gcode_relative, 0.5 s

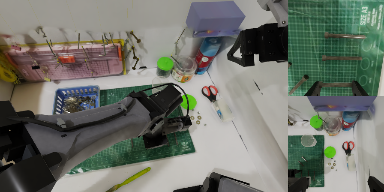R 279 -317 309, 55 0 -84, 0 -100 0, 92. L 199 -114 25, 1 -27 -96, -100 -4 0, 48. Camera 50 -14 558, 50 -14 -85, -16 -98 6

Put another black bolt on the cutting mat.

T1 G91 G1 X0.0 Y0.0 Z0.0 A0.0 B0.0 C0.0 S92.0
T2 G91 G1 X0.3 Y-0.3 Z0.4 A-0.1 B-0.2 C-0.1 S37.0
